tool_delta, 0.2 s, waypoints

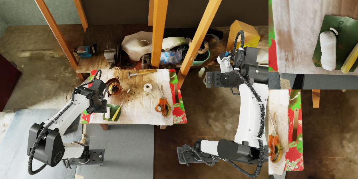R 371 594 399, -1 87 50, 100 1 0, 94. L -211 806 348, -1 99 15, 100 1 2, 54. Camera 916, -1 86 51, 100 2 0

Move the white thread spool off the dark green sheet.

L498524536501499492499
